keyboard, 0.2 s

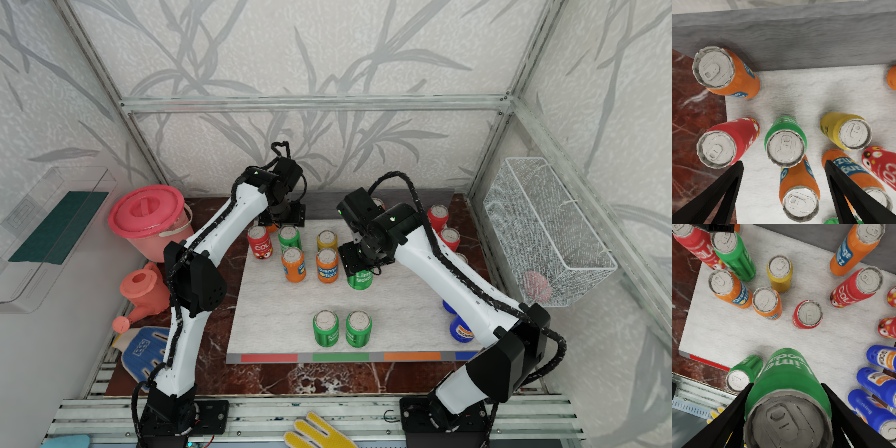R 53 627 411, -13 93 35, 94 1 34, 66. L -153 704 597, 0 94 35, 100 1 -3, 80. Camera 877, -1 77 64, 100 1 0

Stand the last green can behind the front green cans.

R> f4 s1 i1 x16 L> r4 w3 i2 l1
